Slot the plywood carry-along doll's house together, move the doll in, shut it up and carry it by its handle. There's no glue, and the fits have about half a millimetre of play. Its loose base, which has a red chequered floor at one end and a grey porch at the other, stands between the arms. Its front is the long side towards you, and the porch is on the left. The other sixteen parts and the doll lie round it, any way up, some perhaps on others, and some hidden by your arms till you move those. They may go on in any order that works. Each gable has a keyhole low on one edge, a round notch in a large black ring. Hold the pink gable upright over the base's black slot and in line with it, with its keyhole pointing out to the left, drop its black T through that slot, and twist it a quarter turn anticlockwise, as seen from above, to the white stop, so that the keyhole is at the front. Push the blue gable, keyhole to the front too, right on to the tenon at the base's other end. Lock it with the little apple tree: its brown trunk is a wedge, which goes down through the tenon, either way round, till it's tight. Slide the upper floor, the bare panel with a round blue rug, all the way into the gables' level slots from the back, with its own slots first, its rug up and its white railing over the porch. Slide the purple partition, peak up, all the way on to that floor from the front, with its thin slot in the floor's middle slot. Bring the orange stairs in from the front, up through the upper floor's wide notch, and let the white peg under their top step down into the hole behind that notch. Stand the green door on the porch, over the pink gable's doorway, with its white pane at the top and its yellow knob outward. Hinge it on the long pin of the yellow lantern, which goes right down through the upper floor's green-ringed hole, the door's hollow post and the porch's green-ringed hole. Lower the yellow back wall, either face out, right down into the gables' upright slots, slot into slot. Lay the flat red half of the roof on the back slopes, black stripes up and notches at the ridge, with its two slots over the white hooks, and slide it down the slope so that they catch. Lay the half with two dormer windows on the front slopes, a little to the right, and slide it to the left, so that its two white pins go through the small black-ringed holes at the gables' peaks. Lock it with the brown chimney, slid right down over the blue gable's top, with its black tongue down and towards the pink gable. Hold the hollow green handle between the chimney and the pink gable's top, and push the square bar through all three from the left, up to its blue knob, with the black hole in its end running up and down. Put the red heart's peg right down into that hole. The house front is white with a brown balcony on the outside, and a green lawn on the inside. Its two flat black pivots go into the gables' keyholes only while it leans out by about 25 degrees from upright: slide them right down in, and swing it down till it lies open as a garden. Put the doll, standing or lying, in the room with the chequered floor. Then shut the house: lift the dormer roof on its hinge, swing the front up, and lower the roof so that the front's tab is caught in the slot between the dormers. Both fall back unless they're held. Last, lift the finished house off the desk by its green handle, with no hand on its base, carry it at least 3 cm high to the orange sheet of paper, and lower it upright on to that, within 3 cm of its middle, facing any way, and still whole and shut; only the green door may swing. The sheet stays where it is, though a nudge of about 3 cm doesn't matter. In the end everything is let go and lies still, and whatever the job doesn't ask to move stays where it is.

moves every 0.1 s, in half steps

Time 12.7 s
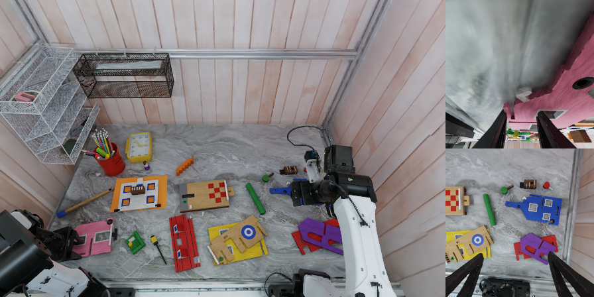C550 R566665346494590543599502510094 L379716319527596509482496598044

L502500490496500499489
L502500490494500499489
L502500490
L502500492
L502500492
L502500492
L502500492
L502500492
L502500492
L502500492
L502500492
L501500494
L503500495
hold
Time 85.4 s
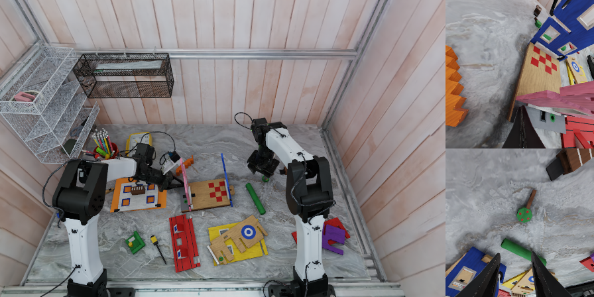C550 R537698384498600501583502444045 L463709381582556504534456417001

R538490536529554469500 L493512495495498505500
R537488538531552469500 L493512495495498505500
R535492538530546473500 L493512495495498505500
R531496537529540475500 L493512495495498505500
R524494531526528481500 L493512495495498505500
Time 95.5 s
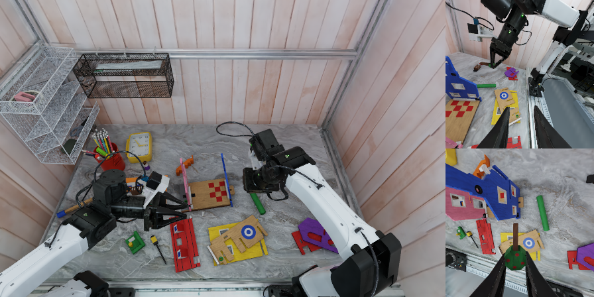C550 R522665352471592527596527510027 L477650326599515499503472404037

R455448460515460515490 L519416447521514476500
R454442456517456518490 L518432453518512481500
R447434447521450518490 L511442464515510485500
R444426442522446521490 L502444472515508485500
R447426440524444521490 L491444482515506485500
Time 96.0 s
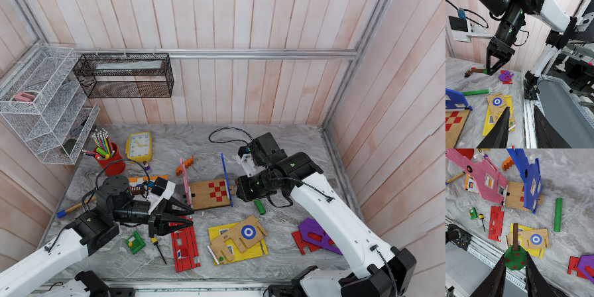C550 R515658343459588523588531536027 L482646320599512494497475403037

R449430441524444523490 L491444482515506485500
R453436440522444523490 L489446482515506485500
R453436438522444523490 L489446482515508485500
R453436438524444523490 L490448480515508485500
R454438436526444525490 L491458482513508488500
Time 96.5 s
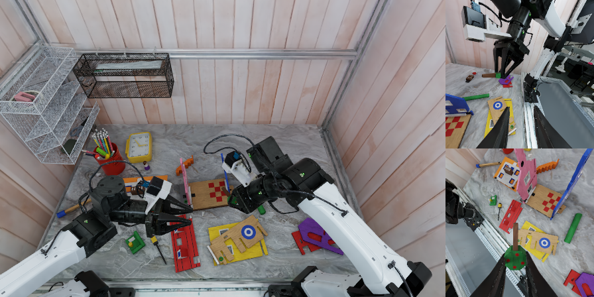C550 R507649331444581515566533567027 L482642319599508493495479402037

R455442438526444525490 L496472489507506493500
R457444440526444525490 L499486496
R456448444525444527490 L500492500
R454450446527442528490 L500494502
R450456453527444530490
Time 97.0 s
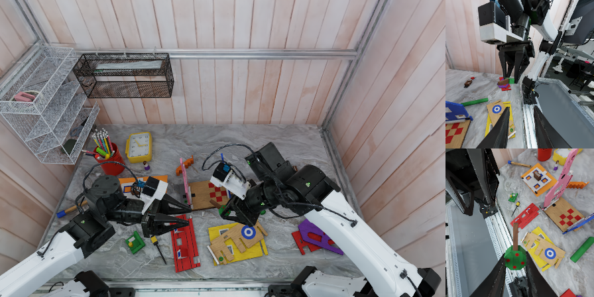C550 R501644321433575504538530587027 L481639317599505491492482402037

R447462459527446530490
R456468473523458527490
R459480482518466524490 L502504502
R462488488514470521490 L502504502
R461492490513474519490 L502504502
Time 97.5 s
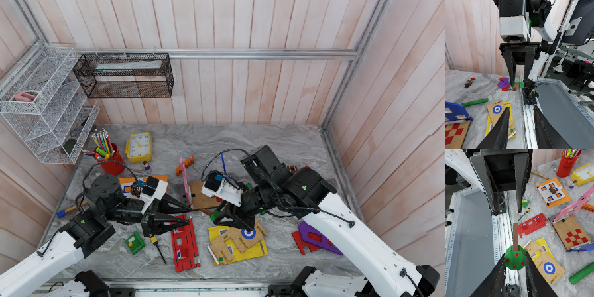C550 R496642317428569496517524596027 L481639317599505491492482402037

R463492493511478516490
R466498495507482514490
R470500498504486513490
R472504498502488511490
R474504499502488511490
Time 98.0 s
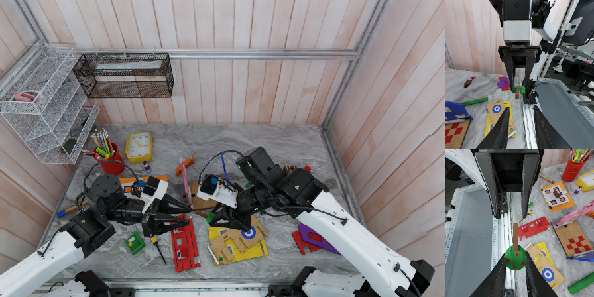C550 R494644317427568493511522597027 L481639317599505491492481402037

R476500497502490511490
R478494496502490511490
R480490496502492511490
R480490496502492511490
R480488496502492511490
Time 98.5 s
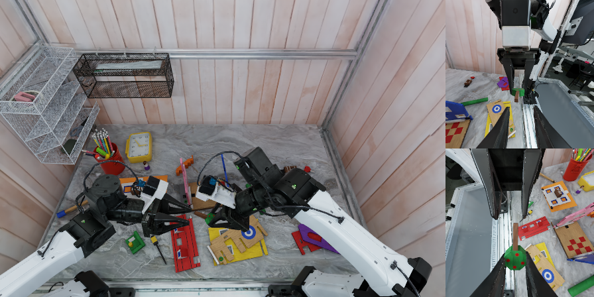C550 R493645317427568492510522597027 L481639317599506491492481402037

R480488496502492511490
R484490497502494509490
R490494498501496506490
R494496499
hold
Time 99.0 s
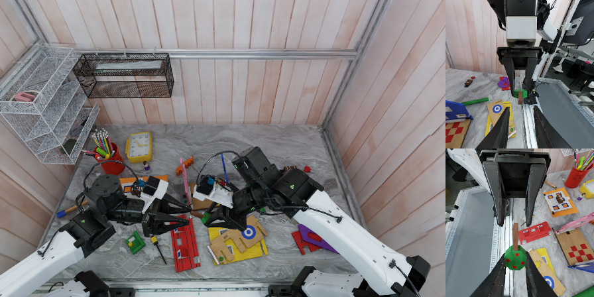C550 R491643317424564490505522597027 L481639318599506491493481402037

hold
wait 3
L504498503
L507494504500498502500
L511492504
L516492503
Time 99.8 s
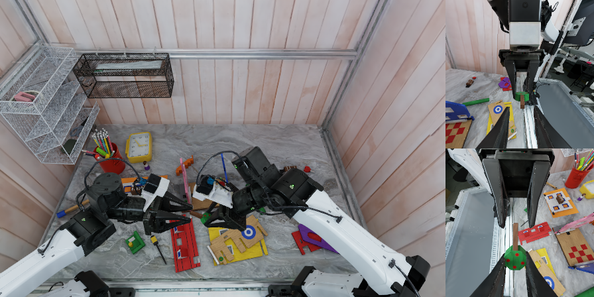C550 R490643317424564490505522597027 L482638319600506492494481402037

L518498502
L518502500500498500500
L518502500
L518498500
L514498503
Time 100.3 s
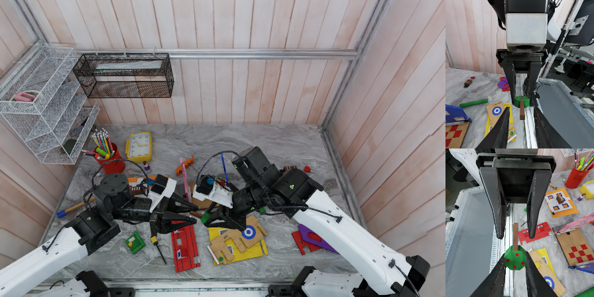C550 R490643317424564490505522597027 L486639318599507492494481402037

L512498500
L515496499502502498500
L515496495
L511496498
L505494497
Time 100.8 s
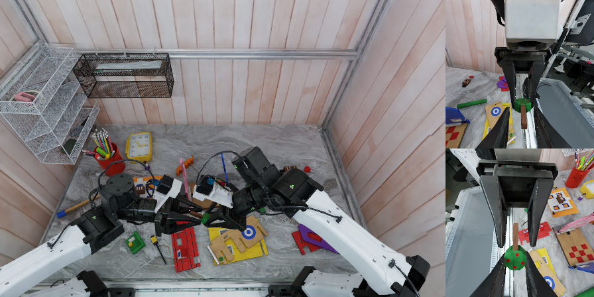C550 R491644317424564489505522597027 L488640318599508492494480402037

L502492498
L500492498
L500492498
L500492498
L500492498
L500494498
L500496498
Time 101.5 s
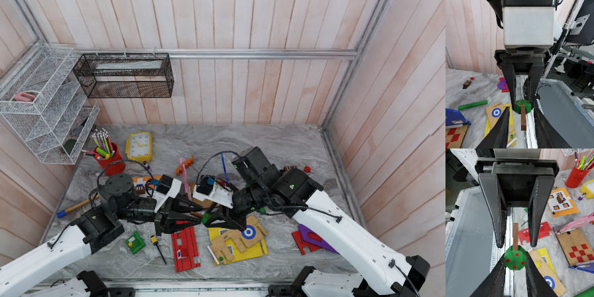C550 R491644317424564489505522597027 L488639318599507492493481402037

hold
hold
hold
L500500498500500500462
L500500498500500500462
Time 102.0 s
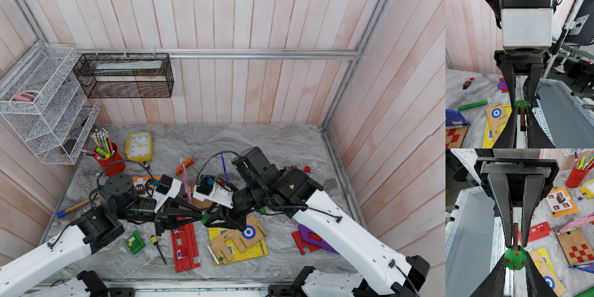C550 R491644317424564489505522597027 L488639318599507492493481402015

L500500500500500500485
hold
hold
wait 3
R500500500500500500518
R500500500500500500518
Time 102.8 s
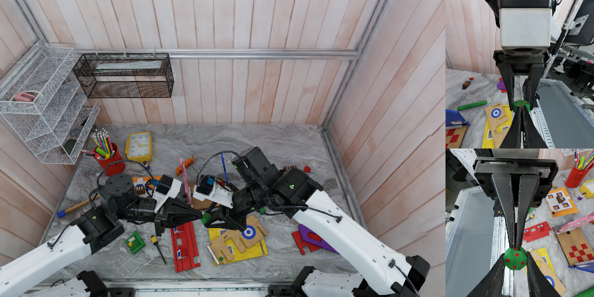C550 R491644317424565490506522597037 L488639318599507492493481402005

R503502496500498500513
R504504493498498498500
R519492496 L500498500
R533480498 L500496500500500498496
R532474502 L500500498
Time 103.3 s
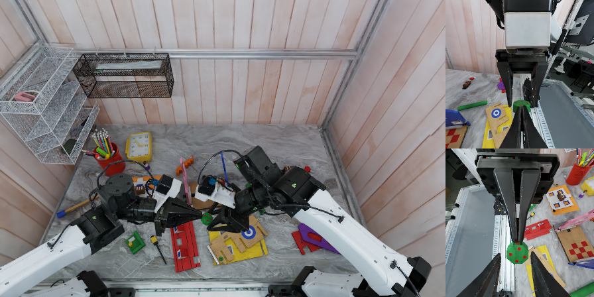C550 R492643316426566489506523597043 L488639318599507492493481402005

R526472501501498504500 L499504496
R515476497499496506500 L499506496
R509472496498496508500 L499510496
R504450501502500523500 L498512498
R499434506503504535500 L498514498
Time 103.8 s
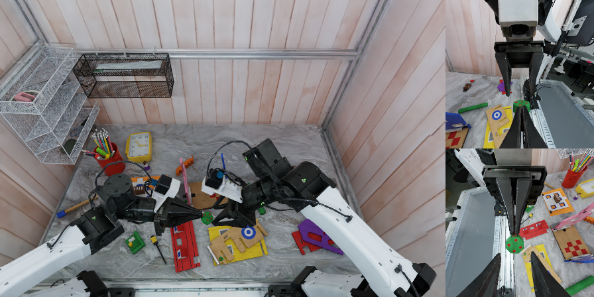C550 R496638318423563491507522597043 L488637318600505492493483402005

R493436507507506548517 L498514498
R487440504509506557517 L498514498
R488454498508506561509 L498514498
R487454502508506565500 L498514498
R496458499509504567500 L500510498
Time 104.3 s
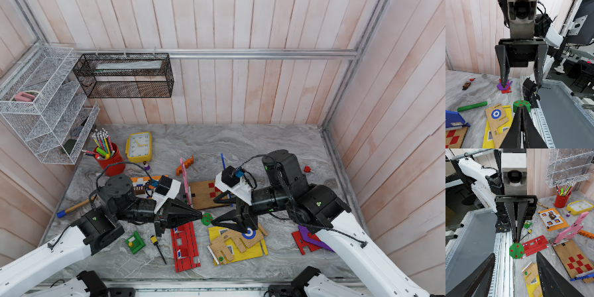C550 R495635318408538498507523597060 L488639318599506492493482402005

R505456497511504569500 L500504498
R520470494513504568500
R530482492515504566500
R530494494517504556500
R524494493517504546500
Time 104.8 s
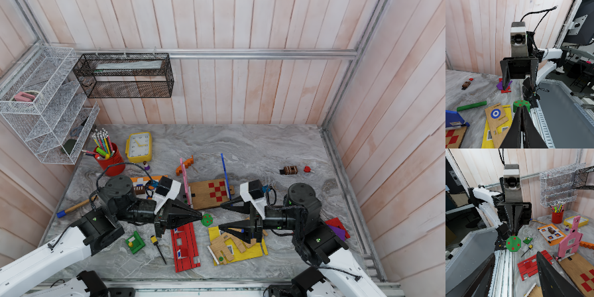C550 R499640318400505505506524597060 L488639317599506491493482402005

R518488491519504536500
R515484495517504528500
R505488495513502519500
R496490497510502512500
R493496496505500505500
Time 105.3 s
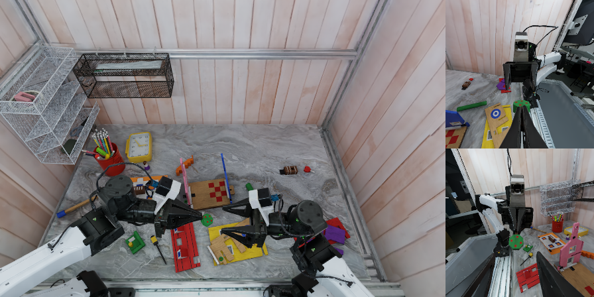C550 R500641316400493505503520598060 L488639317599506491493482402005

R490504500
R491510504
R491512506500506500500
R491514506500506500500
R495512507
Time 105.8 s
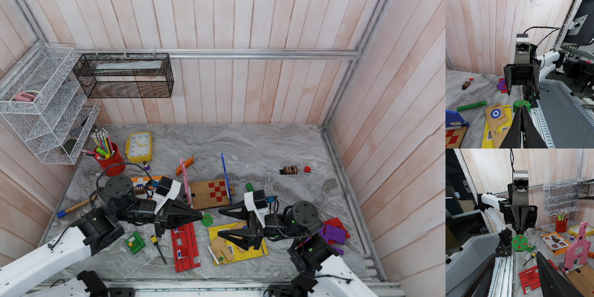C550 R498642315400493503501521598060 L488639317599506491493482402005

R498510510500506500500
R500506510502506500500
R500504508504506503500
R500502508504506503500
R503502507504506503500
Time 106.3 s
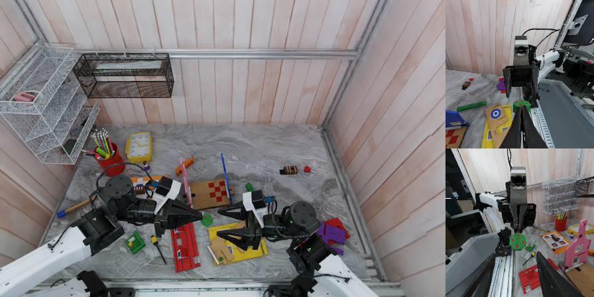C550 R498644316400494504503523597060 L488639317599506491493482402005

R501500504504504503500
R502498502
hold
hold
hold
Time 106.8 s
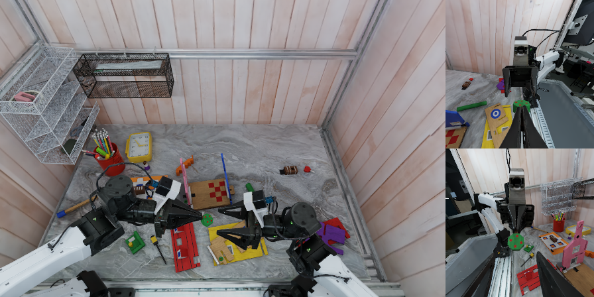C550 R498643316400493506504521598060 L488639317599506491493482402005

hold
hold
R496500501500502500500
R491498504
R485498505
R482496507502502500500
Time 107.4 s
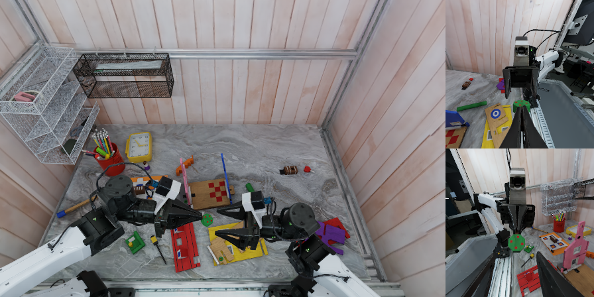C550 R496644316400493506504521598060 L488639317599506491493482402005

R482494507
R482488507
R483482505505504503500
R483478505505504503500
R483478505505502503500
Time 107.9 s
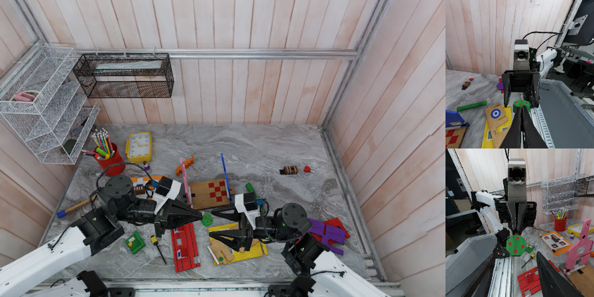C550 R493645316400494506504522597060 L488639317599506491493482402005

R483476505
R485478503504500503500
R489476504
R495474505505500505500
R497474504505500505500
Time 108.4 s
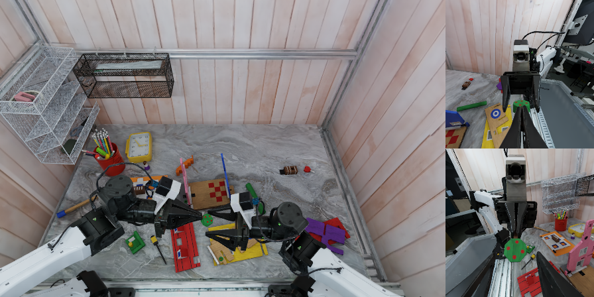C550 R491646316400495506504522597060 L488639317599506491493482402005

R498476502505500505500
R498476502
R498480502
R498488500
hold
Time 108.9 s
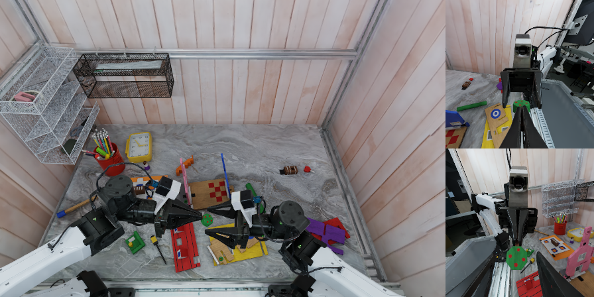C550 R491642316400492506504520598060 L488639317599506491493482402005

hold
hold
hold
R500502500498500500460
R500502500498500500460
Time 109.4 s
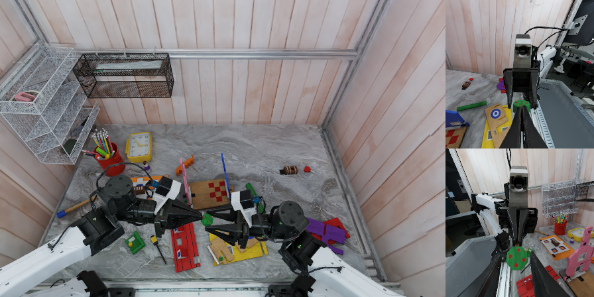C550 R491642316400492506504520598042 L488639317599506491493482402005

R500502500498500500474
R500502498500498500490
R500502498500498500490
R500502498500498500490
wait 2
L500502502500500498517
L500502502500500498517
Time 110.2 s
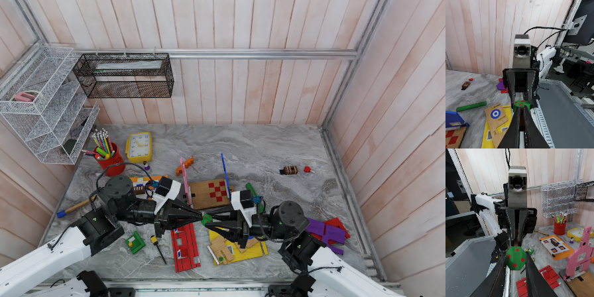C550 R491642316400492506504520598027 L488639317599506491492482402008

L500502500500500500513
hold
L493504496498504502500
R500506500496500497490 L483504495498506502500
R504512501493500495490 L465504493498506502500
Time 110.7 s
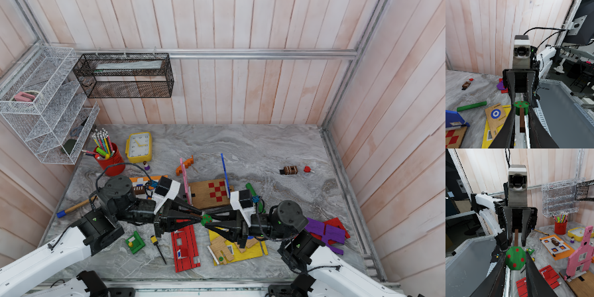C550 R490643316400493505504521598027 L487639318599506492493482402021

R507518504487502493490 L447504491498506502500
R521530506474504487490 L446500493500504502500
R533540509464508485490 L454500497500504502500
R549548512453512482490 L473506495
R555556509445514481490 L485508491498506502500
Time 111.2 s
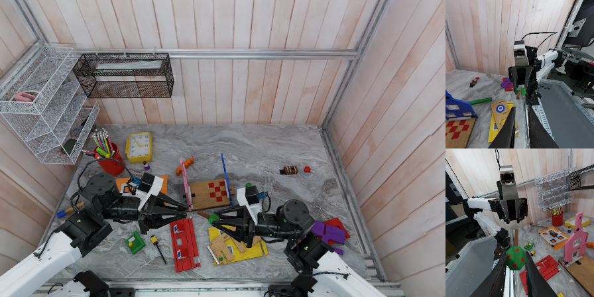C550 R496645319401498512511533594027 L479638320600505495496482402021

R558564507440516482490 L494506487500508502500
R555568501436516483490 L496506487500506502500
R550568496435516487490 L498506489500506502500
R548566493435516489490 L498504491
R544566494436518491490 L498502491
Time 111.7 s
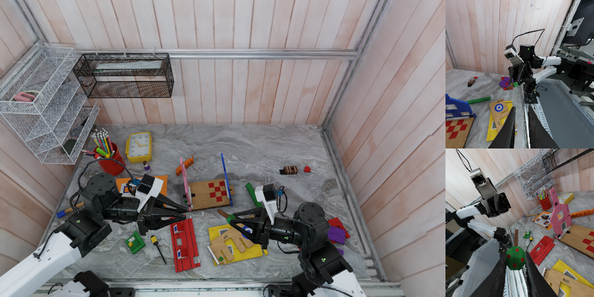C550 R508652320404509526526559577027 L479638318600505493494482402021

R540562494436518495490 L499502496
R536558491439518498490
R534554491439520500490
R532552492441520501490
R530550494442520503490
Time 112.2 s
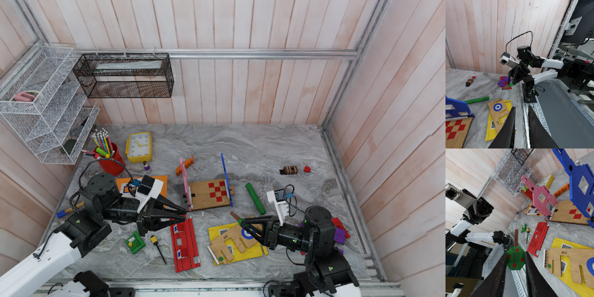C550 R515659321408518535535578552027 L479639318599506491492482402021

R527546497444522503490
R525540499446522504490
R524538505448522504490
R524534513449526502490
R522534523449528502490
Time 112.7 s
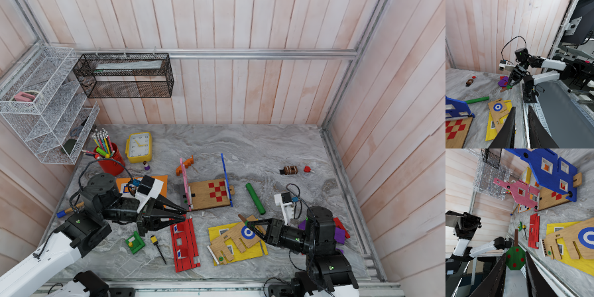C550 R520668323414529542539591516027 L478639318599506491492482402021

R521532529451528500490
R521530537451528499490
R522526541452528497490
R518522542452528497490
R518520542452528497490
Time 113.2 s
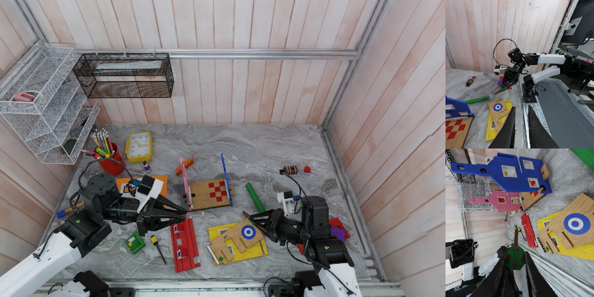C550 R523674330421544543539590479027 L478639318599506491492482402021

R514516542454526497490
R511512545454526497490
R509508549452526497490
R506506552452526497490
R501508559450524496490
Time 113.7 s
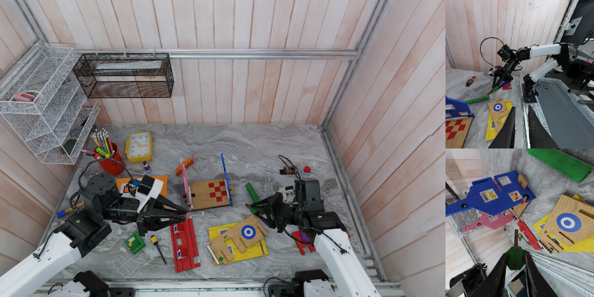C550 R524676339428557539534579449027 L478639318599506491492482402021

R498510563450524496490
R491514567450526496490
R488516571450526496490
R491514547464518497490
R491518547466518497490
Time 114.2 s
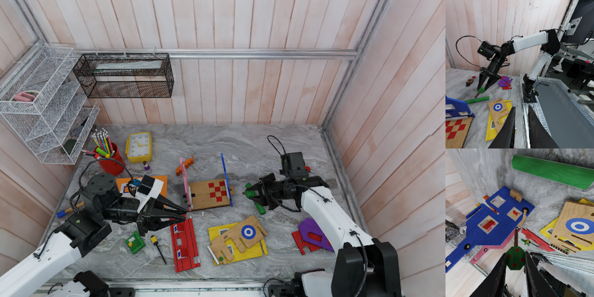C550 R522680354433568529525558423027 L479639318599506491492482402021

R486524548464518495490
R484524552466516495490
R479534553467516493490
R478542549467516493490
R473546552469516494490
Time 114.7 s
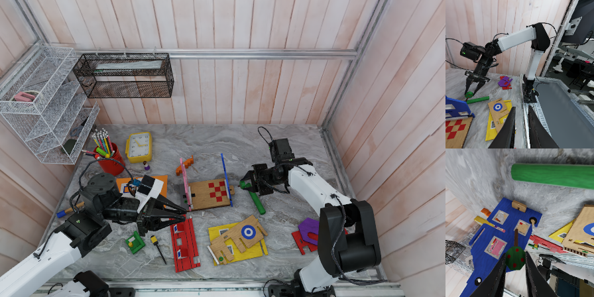C550 R518684365436574523519544412027 L479639318599506491492482402021

R481538533474512495490
R483536523481510494490
R482530519485508495490
R480532520487506495490
R480532518489504496490
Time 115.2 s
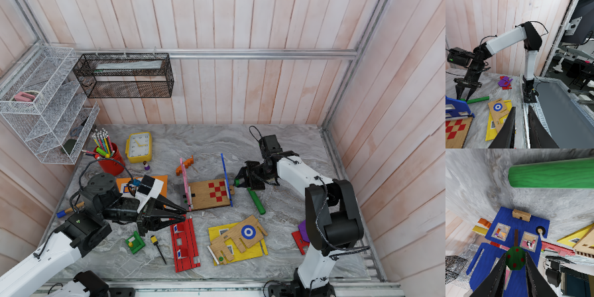C550 R513692372439577517514532406027 L479639318599506491492482402021

R485528513491504494490
R490518508493502495490
R491514502495500495490
R492516498495500497490
R489520496495498495490
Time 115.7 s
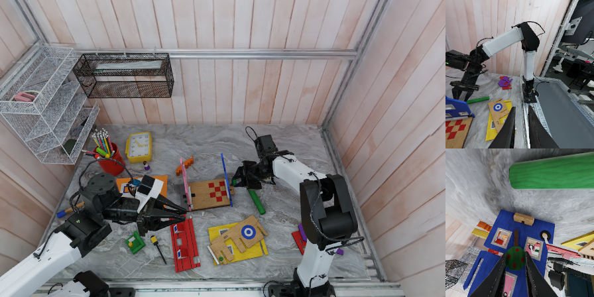C550 R511694374439578517513530406027 L479639318599506491492482402021

R487524493493498495490
R487526491493496495490
R493522493493498495490
R498516491493498496490
R498512491495498497490
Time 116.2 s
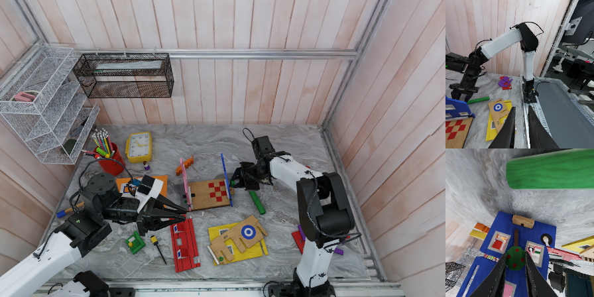C550 R510697374440578516514530405027 L479638318599506491493482402021

R496512491495498497490
R496512491495498497490
R496512491495498497490
R498510491495498497490
R498508491494498499490
R498504491
R498500491
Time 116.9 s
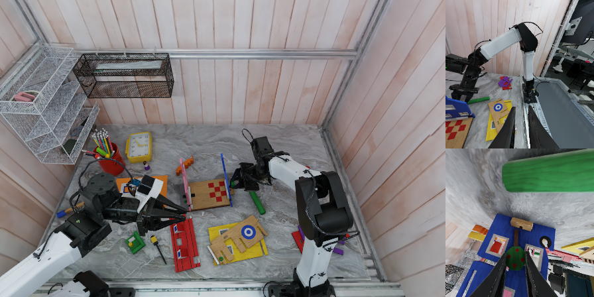C550 R510698374441579515514528405027 L479638318599506491493482402021

R497500493
R499500494
R499500496
hold
hold
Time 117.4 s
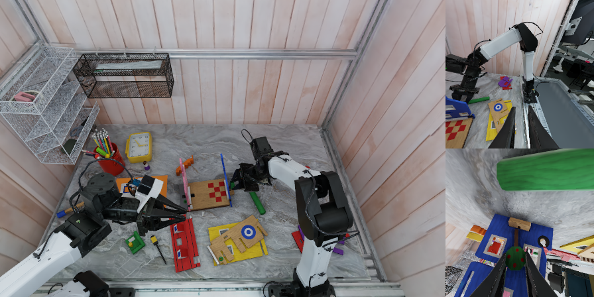C550 R509698373441580513515527405027 L479638318599506491493482402021

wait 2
R496498499
R492496498502498502490
R492496498
R494496499
R494496499
R496496499
R496496501
R496496501
R496498501
R498498502
hold
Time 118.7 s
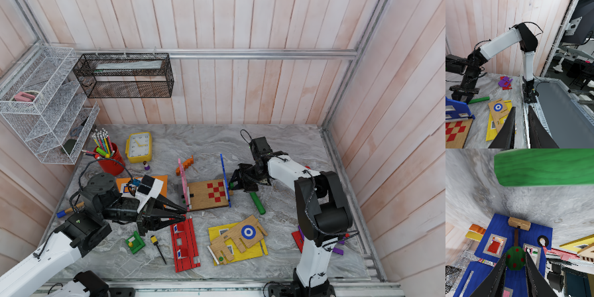C550 R509698373440579513515527405027 L479638318599506491493482402021

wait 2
R498498502501500506490
R496498501502500511490
R496498501502500509490
hold
R504500501
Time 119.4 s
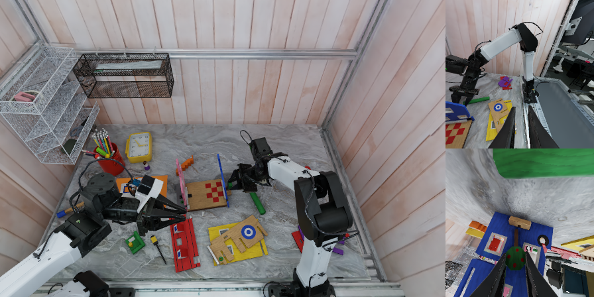C550 R507698373437577513515528405027 L479638318599506491493482402021

R506500501
R506500501
R506500501
R506500501
R506500501
R504500499
hold
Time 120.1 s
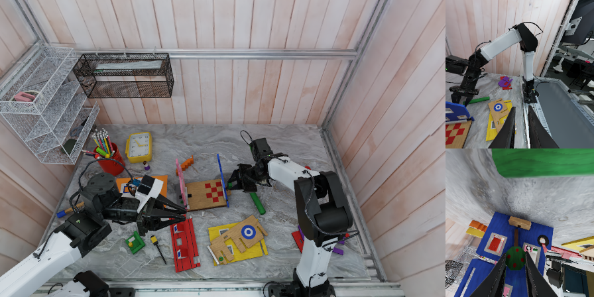C550 R507698373436576513515528405027 L479638318599506491493482402021

hold
R504498501
R504496501
R502498500
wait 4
R502502502500504490490
R501508504502508482490
R498508508502510478490
